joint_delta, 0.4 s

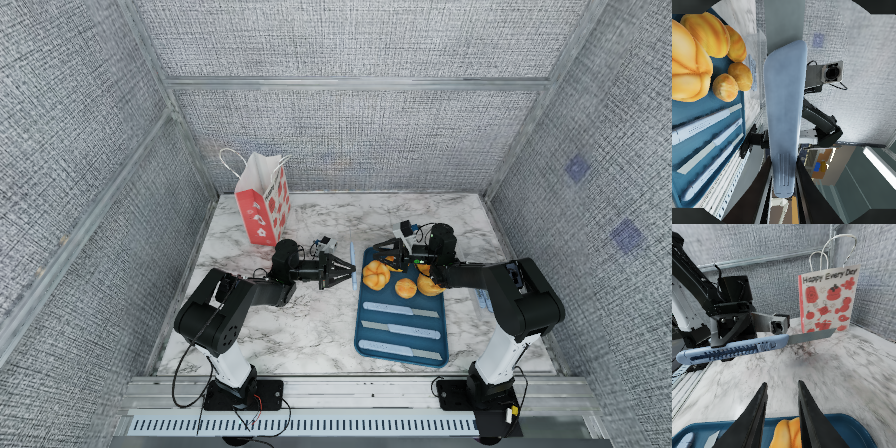R joints 14 103 45 46 -68 -1, 346 -60 165, 14 99 -9, 97 -16 -18, 31. L joints -23 98 36 57 68 -90, 272 22 180, -1 -100 -3, 8 -3 100, 23. Camera -133 60 876, 63 0 -77, 0 -100 0

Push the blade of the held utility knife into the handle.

R526570583609439520499 L508503498549518495477
